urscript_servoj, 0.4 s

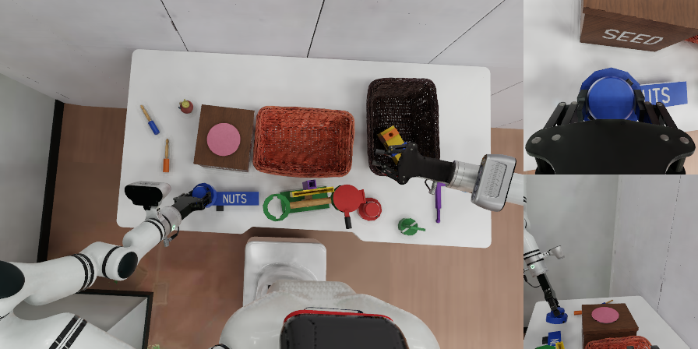R joints 64 53 -26 70 -130 -76 31, 374 -137 312, 23 92 -31, 97 -22 7, 19. L joints -54 -42 26 -115 58 21 -7, 272 299 118, 39 -27 -88, -3 -96 28, 47. Camera 275 115 955, 8 1 -100, 5 -100 -1
servoj([1.1229, 0.9257, -0.4476, 1.2257, -2.2678, -1.3225, 0.5483]) # right
rq_move(172) # right
servoj([-0.9443, -0.7368, 0.4513, -2.0051, 1.0210, 0.3713, -0.1186]) # left
rq_move(50) # left

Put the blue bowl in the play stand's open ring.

servoj([1.0784, 0.9530, -0.4155, 1.1968, -2.2420, -1.3510, 0.4957]) # right
rq_move(178) # right
servoj([-0.7883, -0.6685, 0.0334, -1.9796, 1.2792, 0.0275, -0.4635]) # left
rq_move(244) # left
